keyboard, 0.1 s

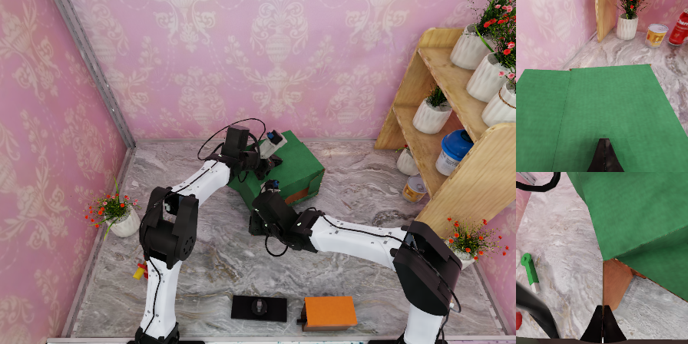R -9 773 448, -42 69 58, 90 40 17, 2. L 63 734 627, 80 46 38, 42 2 -91, 0. Camera 891, 0 78 62, 100 0 0

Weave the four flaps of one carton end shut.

R> f1 i1 q2 j3 x2
